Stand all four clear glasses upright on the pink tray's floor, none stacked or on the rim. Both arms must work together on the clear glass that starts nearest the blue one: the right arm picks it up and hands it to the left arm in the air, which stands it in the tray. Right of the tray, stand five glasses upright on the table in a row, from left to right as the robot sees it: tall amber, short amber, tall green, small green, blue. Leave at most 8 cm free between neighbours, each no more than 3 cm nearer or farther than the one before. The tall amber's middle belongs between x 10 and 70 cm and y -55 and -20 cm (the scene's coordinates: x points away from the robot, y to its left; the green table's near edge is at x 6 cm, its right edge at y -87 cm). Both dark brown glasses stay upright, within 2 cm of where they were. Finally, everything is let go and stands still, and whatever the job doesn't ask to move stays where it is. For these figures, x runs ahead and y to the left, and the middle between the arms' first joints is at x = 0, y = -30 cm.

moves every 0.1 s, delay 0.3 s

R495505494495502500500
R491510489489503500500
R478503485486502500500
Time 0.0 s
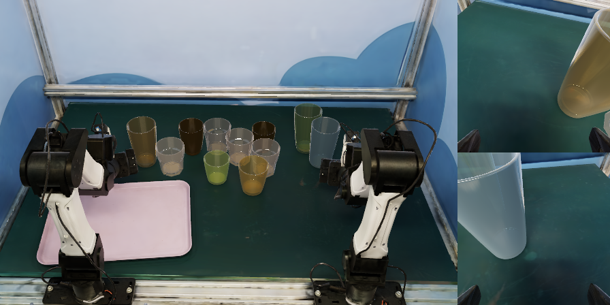C540 R578724501506546588600502492097 L417723507496547588599487512098

R471491485486502499500
R457475489487500499500
R449467489486500498500
R443467486485499498500
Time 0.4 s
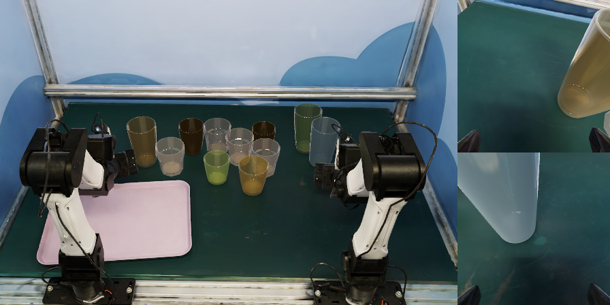C540 R571727498504555583600501494097 L417723507496547588599487512098

R443470483483500497500
R444473482484500496500
R443472484486500496500
R447479489488500496500
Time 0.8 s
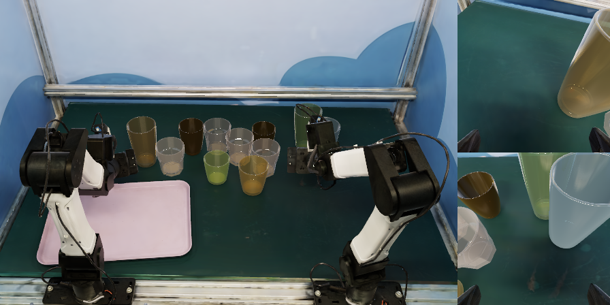C540 R549713498496561579600502503097 L417723507496547588599487512098

R452483492490501497500
R468495496493502497500
R478503498495503497500
R492513499497504497500
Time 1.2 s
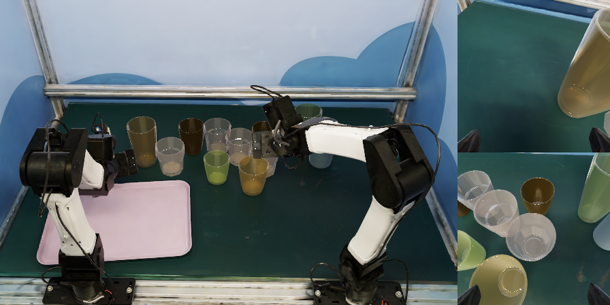C540 R525702496490569572599503511097 L417723507496547588599487512098

R496516500498504497500
R500513501499503497500
R501512501500503497500
R502509502501502498500
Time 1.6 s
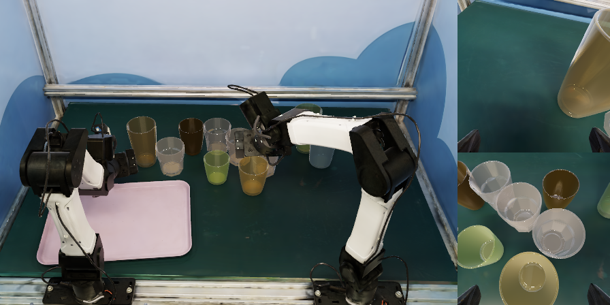C540 R517703495490573568599502512097 L417723507496547588599487512098

R502506501
R502504501
R502503502
R502502502
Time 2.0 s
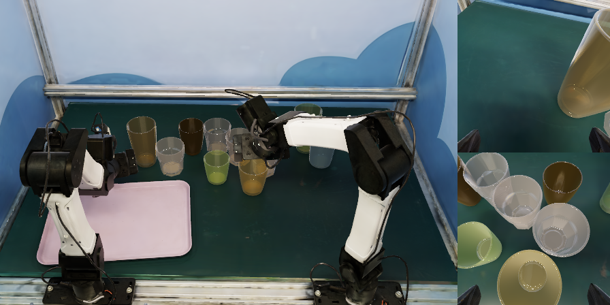C540 R516706495492574566599501511097 L417723507496547588599487512098

R502503501
R502503501
R502503501
R502503501
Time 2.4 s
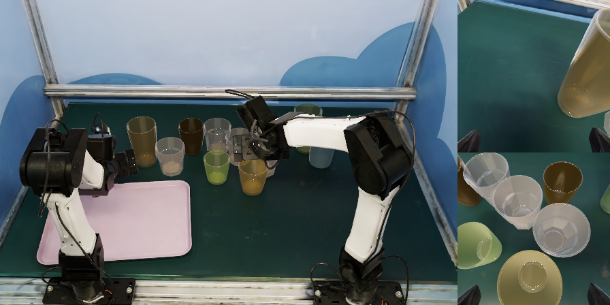C540 R516706495491574567599501511097 L417723507496547588599487512098

R502503501
R502503501
R502503501
R502503500
R502502500
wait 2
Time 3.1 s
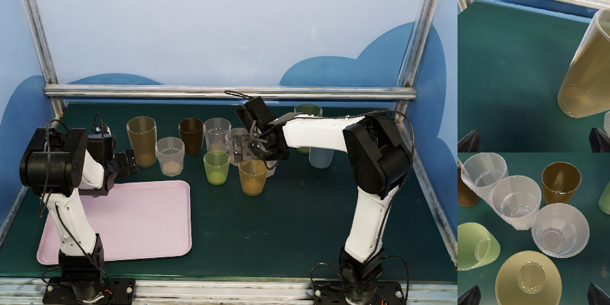C540 R516707495493574567599500510097 L417723507496547588599487512098

hold
R494504502501500501500 L500500493495499500500
R488508503503500503500 L500501486490499500500
R489521504502500502500 L499484482489496501500
R492530505 L497466482490493502500
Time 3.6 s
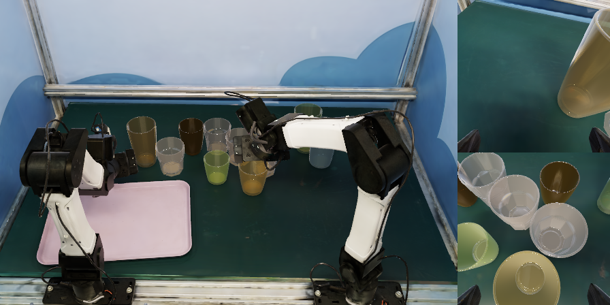C540 R517707495494573568600500510097 L417723506496548588599487512098

R496530507500500501500 L500447490489489503500
R497526508 L502440495485486503500
R497518508502500502500 L512445510480484503500
R497514507 L517453520477483503500
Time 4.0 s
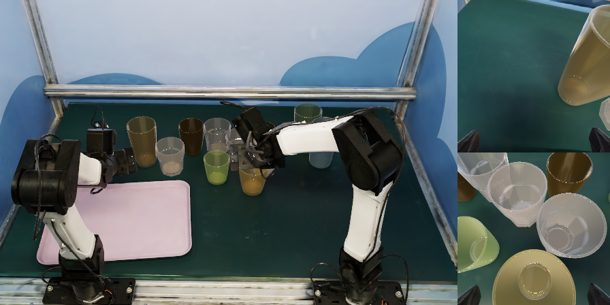C540 R514715496493574567599499510097 L418716502493554584598490515098

R498512506501500501494 L520470532478484502500
R500510505500500500494 L518481537480486502500
R500505504500500500489 L511496528485488502500
R501502503500500500489 L508504520490491501500
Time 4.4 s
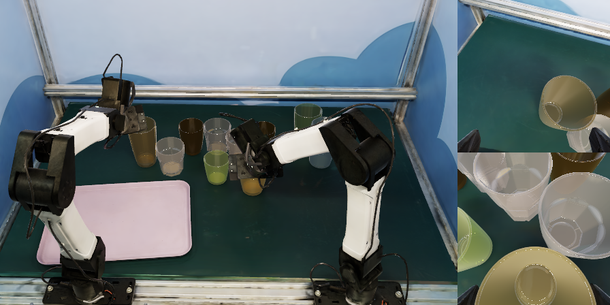C540 R514723496494574567599499510096 L426692513485561577597493525098

R503502501499500500489 L503515505493493501500
R505503499498500499489 L501519500495495502500
R508497494497500498489 L500516498497496502500
R511492489497501497494 L499514498497497502500
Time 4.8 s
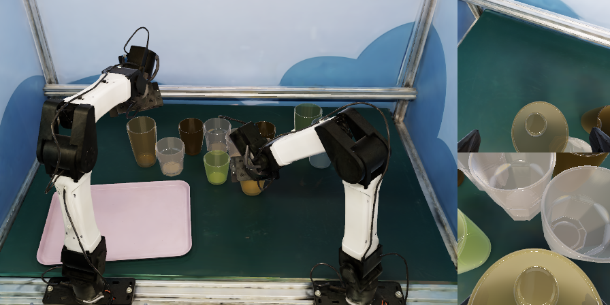C540 R513725497494574567599499510082 L432690525478570568594497533098

R514479479497500497494 L498512498498497502500
R516466470497500498494 L498509499498498502500
R510455458500494500504 L498506499
R502451449501488501500 L498504499
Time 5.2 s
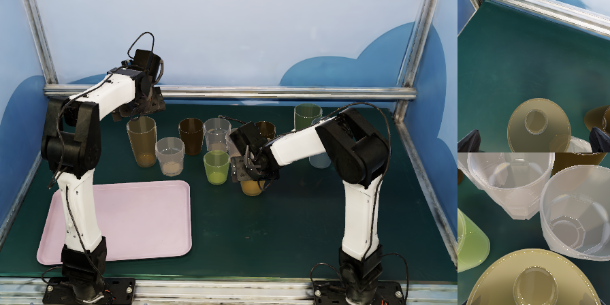C540 R514725496495575566599498510081 L433693525477573565594499535098

R503464443501480501500 L498504499
R507478443500474500500 L498504499
R510496449500472499500 L498504499
R507504455500472499500 L498504499
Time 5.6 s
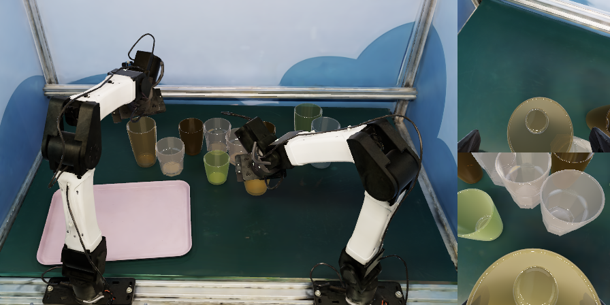C540 R515712483488573567599500517081 L433694525477573564594499535098

R502512466500477500500 L499504500
R498515476501481501500 L500503500
R494514486501487502500
R492511493502490503500
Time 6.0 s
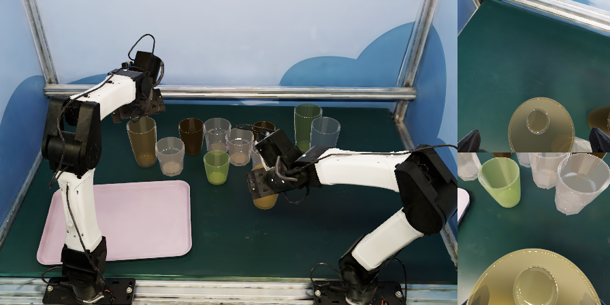C540 R520711468474573563592499538081 L433695525476573564593500536098

R490505498502493504500
R491503500502495504500
R491498501502496504500
R491496501501496503500
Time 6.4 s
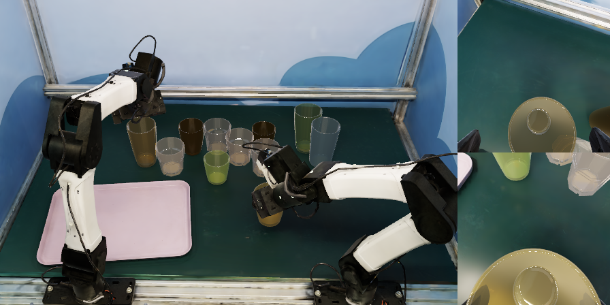C540 R522719462470576558588498548081 L433696525475573563593501536098

R492493501501496503500
R492493501501496503500
R492493501501496503500
R492493501501497503500
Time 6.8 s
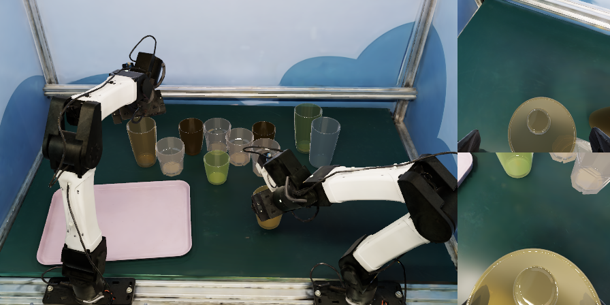C540 R521721462470575558588498548081 L433695525475573563593501537098

R493492501501497503500
R493492501501497503500
R493492501502497503500
R493492501502497503500
R493492501502497503500
R493492501501497503500
R493493501501497503500
R493493501501497503500
R494493501501497503500
R494493501501497503500
R494493501501498503500
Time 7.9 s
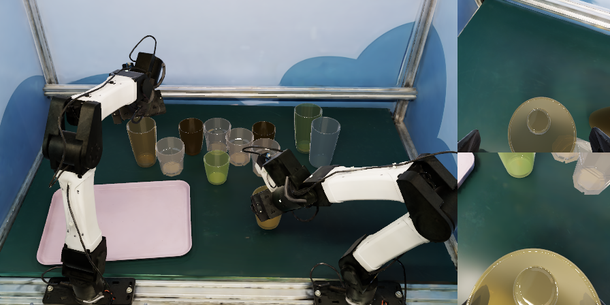C540 R521721462469575558587498549081 L433696525474573563593501537098

R495493501501498503500
R495493501501498503500
R495494501501498503500
R495493501501498503500
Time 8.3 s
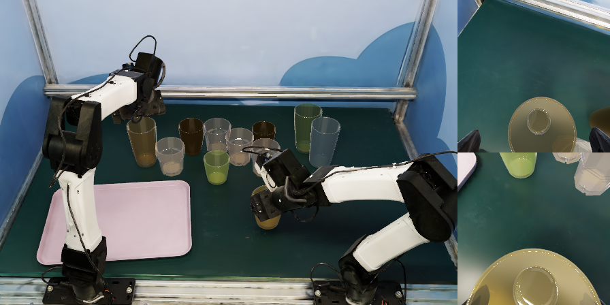C540 R520721462468575558587498550081 L433696525474573563593501537098

R495494501501498503500
R496494501501498502500
R496494501501498502500
R496494501501498502500
R495499501501498503500 L502503508503500499500
R493503502502498504500 L505508515505500498500
R495508501501498503500 L505522515504500498500
R497511500 L505534512503500499500
R497507500500499501517 L503540505
R497502501500499501517 L502540502501500500500
R499501500499499500512 L501530502
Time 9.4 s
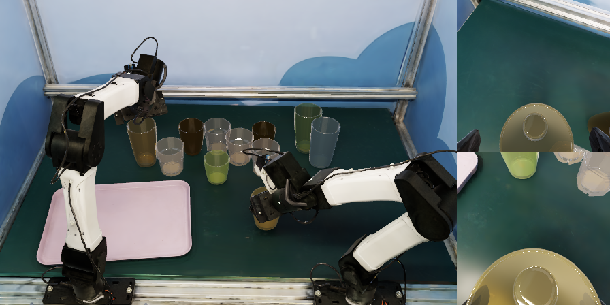C540 R520723462467574558586499550081 L434699528475572564593500537098

R502504496498498498500 L500523503503500499500
R501495497497498497500 L499518502502500499494
R499486498497497497500 L499517501501500500494
R493466510500495500500 L499513500501500500489
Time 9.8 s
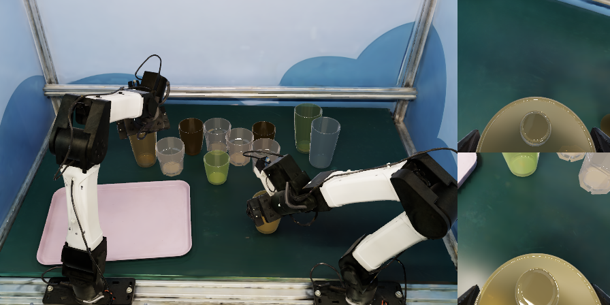C540 R520724462466574558586499550097 L434711527475574563593501536098

R487448522503494504500 L499509499501500500489
R488440542508495507500 L498508497499500500489
R492440554510496508500 L498508495498500500489
R499455566511497507500 L496501491497500501489
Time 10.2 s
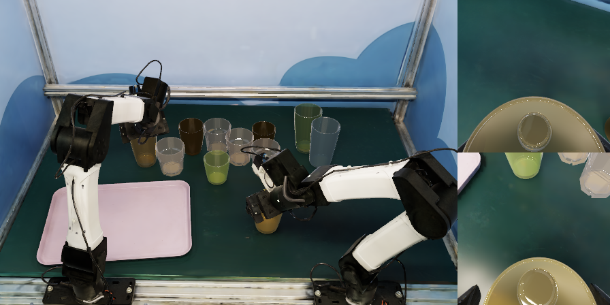C540 R519719464466574558585499552097 L434715528475573563593501536086

R501463574512497508500 L493494488496500501494
R502473578512497507500 L489478482494501501494
R502477579513497507500 L486463476493501502494
R498485564512496507500 L487438475497502500504
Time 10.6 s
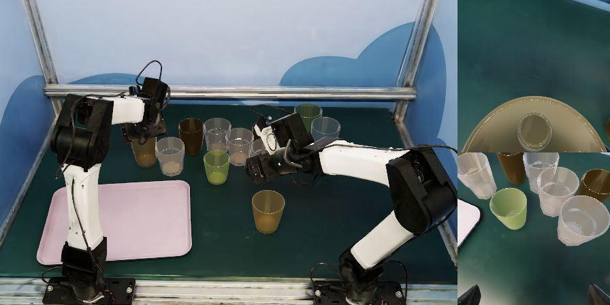C540 R519704483463566566587500550097 L434715528475573563593501536080

R497493550510496506500 L487416478503503499500
R494500531508495505500 L494414478506506498500
R494503521506496504500 L501424474506509498500
R494502513505496503500 L515450466503514499500
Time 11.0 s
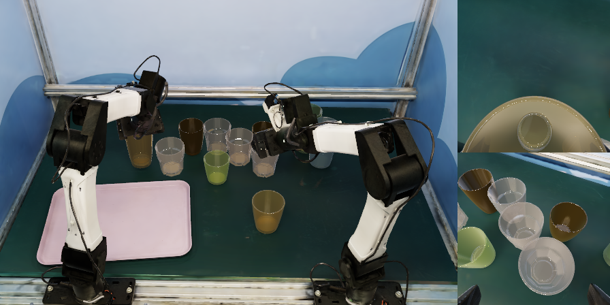C540 R524704506463560571589499547097 L432707522474577558593505535080

R497503509503497502500 L527470462501519499500
R498502505502498502500 L540487456501525499500
R499502503 L548500451501529499500
R499501502 L551509451501530499500
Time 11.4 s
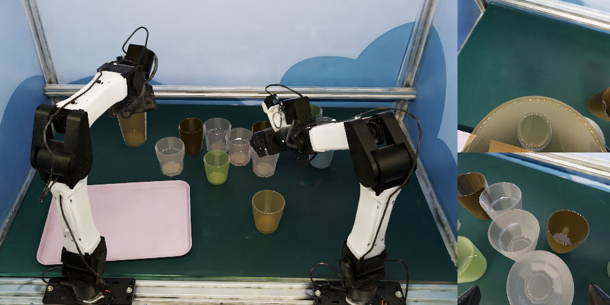C540 R523707511460557572587499548097 L433685516479573565596501529080

L553510457503531498500
R500502501 L556509462505530497500
R500503500 L557508464506530496500
R500502500 L560507465507529495500
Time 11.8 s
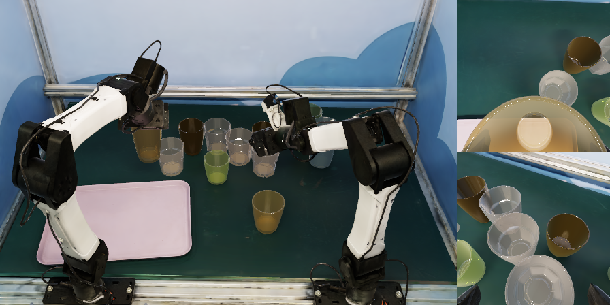C540 R523707512460555573587499549097 L446687498497576565600503501080

R500503500 L562507465507528494500
R500503500 L564507465506527494500
R500503500 L566508465506527493500
R500503500 L563508466505525493500
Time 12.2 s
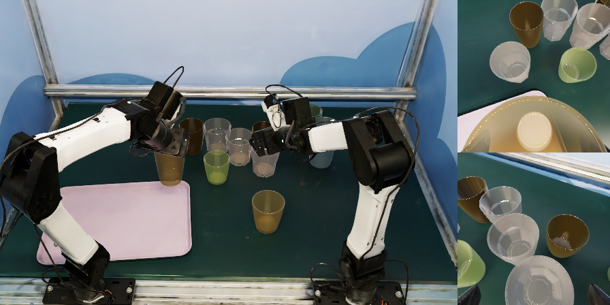C540 R523707512460555573587499549097 L463694483516576562596503471080

R500503500 L561511468505524493500
R500503500 L550513476504519494500
L540516483503515494500
L525515492503510495500
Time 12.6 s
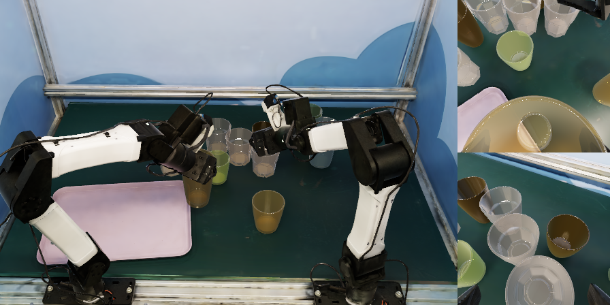C540 R523707512459555573587499549097 L482699469534576556584502445080

L516513497503506495500
L510510499502504495500
L508508500502503495500
L508503501502503495500
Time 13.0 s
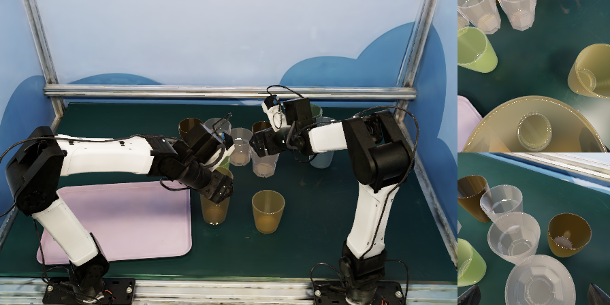C540 R523708512458555572587500550097 L491707462541576550575503434080

L508500501502503495500
L508497501502503495500
L507497500502503495500
L506497500502503496500
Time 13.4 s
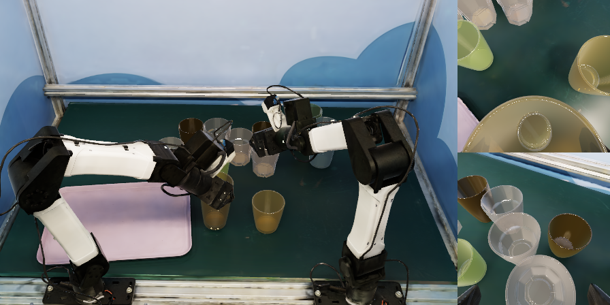C540 R523708512458555572587500550097 L492710461542576550575503433080

L506498500502503496500
L506497500502503496500
L506497500502503496500
L506497500502503496500
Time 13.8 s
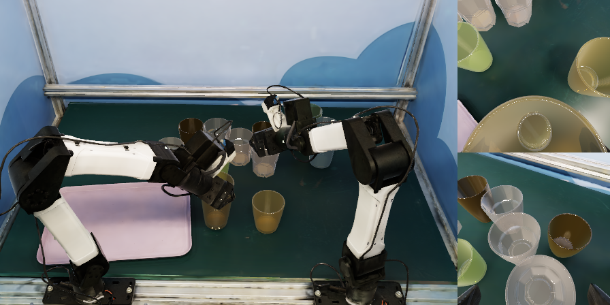C540 R523708512458555572587500550097 L492710462542576550574502433080

L506498500502503496500
L506497500502502496500
L506498500501502496500
L506497500501502496500
L505497500502502496500
L505497500502502496500
L505497500502502496500
L505497500502502496500
L505497501502502496500
L505496500501502496500
L505495500501502496500
L504495500501502497500
L503495501501501497500
